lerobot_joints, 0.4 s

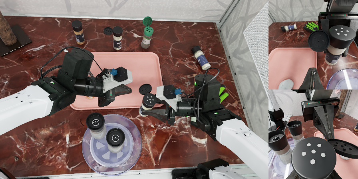R joints 10 66 26 1 -64 -36, 220 -108 153, 17 95 -27, 98 -17 -1, 37. L joints -38 92 55 3 42 28, 268 -49 165, 7 -91 -41, -100 -5 -6, 0. Camera 7 -1 711, 43 -11 -89, -6 -99 10
{"right_j1.pos": 10.4, "right_j2.pos": 66.0, "right_j3.pos": 25.9, "right_j4.pos": 0.7, "right_j5.pos": -64.4, "right_j6.pos": -35.8, "right_grip.pos": 40, "left_j1.pos": -38.5, "left_j2.pos": 92.3, "left_j3.pos": 55.3, "left_j4.pos": 3.2, "left_j5.pos": 41.9, "left_j6.pos": 28.1, "left_grip.pos": 0}

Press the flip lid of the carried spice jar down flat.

{"right_j1.pos": 10.4, "right_j2.pos": 66.4, "right_j3.pos": 26.9, "right_j4.pos": 1.1, "right_j5.pos": -65.0, "right_j6.pos": -36.0, "right_grip.pos": 0, "left_j1.pos": -39.2, "left_j2.pos": 93.6, "left_j3.pos": 56.3, "left_j4.pos": 2.5, "left_j5.pos": 42.8, "left_j6.pos": 26.8, "left_grip.pos": 0}
